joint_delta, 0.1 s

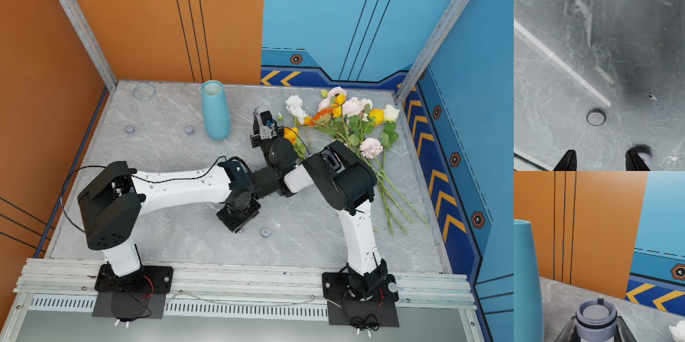R joints 37 126 56 79 18 -9, 467 -16 155, 93 32 15, 31 -94 12, 25. L joints -61 101 71 -59 1 -106, 153 26 56, 0 -2 -100, 71 -71 1, 37. Camera -139 -12 837, 51 0 -86, 3 -100 2

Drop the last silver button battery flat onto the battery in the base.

R500500500500500500475 L494502483514494491501
